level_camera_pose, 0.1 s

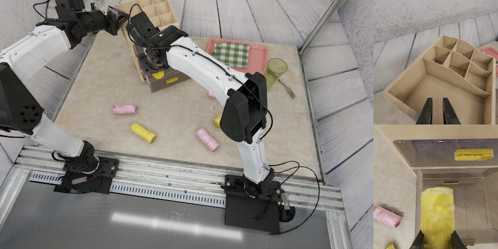R -118 505 476, -23 81 54, 91 -1 41, 27. L -225 417 624, 55 35 76, 80 2 -60, 13. Camera 708, 0 91 42, 100 0 0
R470626369477581554591499541027 L444604406555535576580502440013

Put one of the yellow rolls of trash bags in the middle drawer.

R470626369476580554591500541020 L443609406554540575581499442012
